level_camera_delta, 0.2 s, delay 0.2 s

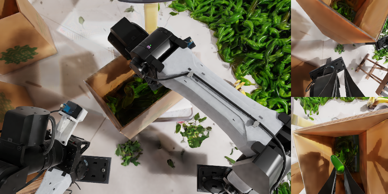R 7 546 247, 8 93 36, 52 27 -81, 19. L -187 541 35, 34 91 24, 88 -22 -43, 19. Camera 905, -4 96 29, 100 4 0

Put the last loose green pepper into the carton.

R478578506505498495497 L500500500500500500499
